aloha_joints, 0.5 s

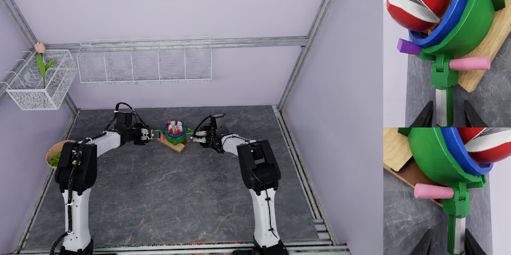R joints 15 126 82 1 -19 -77, 534 -111 35, 59 48 -65, 75 -3 66, 40. L joints -11 130 91 -6 26 84, 550 125 39, 54 -55 -64, -75 3 -66, 39. Camera -106 -60 888, 63 -1 -78, -2 -100 -1
[-0.189, 2.274, 1.580, -0.104, 0.452, 1.469, 0.42, 0.258, 2.203, 1.439, 0.014, -0.327, -1.350, 0.43]

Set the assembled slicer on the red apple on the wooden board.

[-0.166, 2.209, 1.525, -0.103, 0.473, 1.492, 0.42, 0.242, 2.136, 1.395, 0.017, -0.340, -1.355, 0.43]
